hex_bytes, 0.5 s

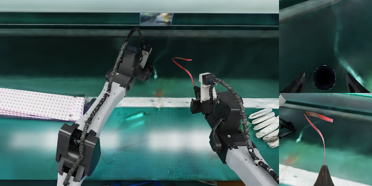R 216 570 226, -14 51 85, 98 -5 19, 1. L 22 656 375, 38 69 62, 86 -1 -51, 71. Camera 683, 0 94 35, 100 0 0

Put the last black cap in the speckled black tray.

65761A6239A27CC6D0FFF76B7FE891808801805485
